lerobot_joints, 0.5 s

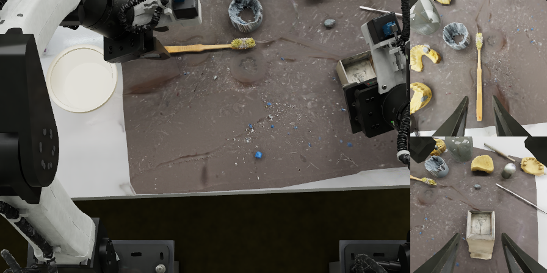R joints 8 59 20 -14 -7 -9, 254 -164 51, 58 21 -78, 33 -94 -1, 72. L joints -1 107 67 -49 30 86, 326 133 43, 1 -50 -87, -100 -5 2, 40. Camera -2 10 836, 23 7 -97, 0 -100 -7
{"right_j1.pos": 8.1, "right_j2.pos": 58.7, "right_j3.pos": 20.3, "right_j4.pos": -13.8, "right_j5.pos": -7.2, "right_j6.pos": -8.5, "right_grip.pos": 76, "left_j1.pos": -0.6, "left_j2.pos": 107.0, "left_j3.pos": 67.1, "left_j4.pos": -49.3, "left_j5.pos": 29.8, "left_j6.pos": 85.8, "left_grip.pos": 43}

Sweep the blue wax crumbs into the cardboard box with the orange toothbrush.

{"right_j1.pos": 8.6, "right_j2.pos": 64.0, "right_j3.pos": 18.9, "right_j4.pos": -6.5, "right_j5.pos": -6.5, "right_j6.pos": -7.6, "right_grip.pos": 76, "left_j1.pos": -0.8, "left_j2.pos": 108.5, "left_j3.pos": 64.8, "left_j4.pos": -45.0, "left_j5.pos": 29.6, "left_j6.pos": 85.6, "left_grip.pos": 42}
